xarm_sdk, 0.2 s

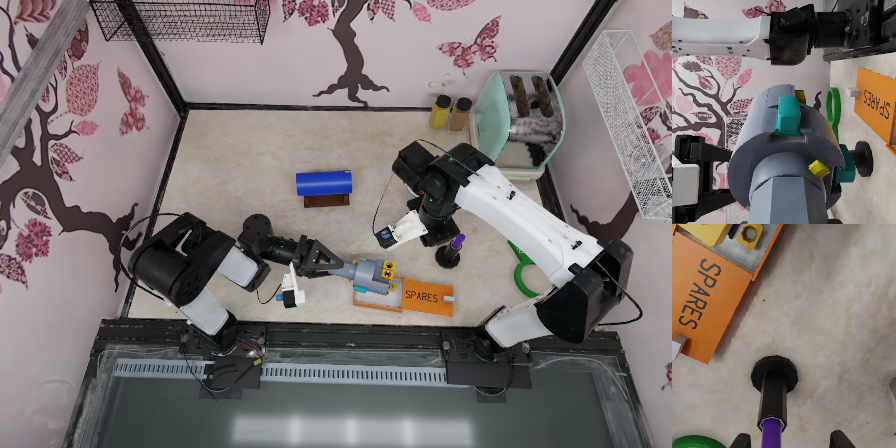R 200 -150 187, 2 -4 -100, 92 39 0, 35. L 141 39 148, -26 -97 -2, 2 2 -100, 34. Camera -130 20 875, 46 3 -89, 3 -100 -2
right.set_servo_cartesian([200.1, -149.9, 187.2, 179.9, 2.4, 112.6])
right.set_gripper_position(321)
left.set_servo_cartesian([141.2, 39.4, 147.7, -91.3, 0.9, 165.0])
left.set_gripper_position(306)

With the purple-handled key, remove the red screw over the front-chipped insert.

right.set_servo_cartesian([207.9, -166.7, 181.3, 179.0, 0.6, 98.3])
right.set_gripper_position(322)
left.set_servo_cartesian([141.2, 39.4, 147.5, -91.3, 0.9, 165.1])
left.set_gripper_position(0)
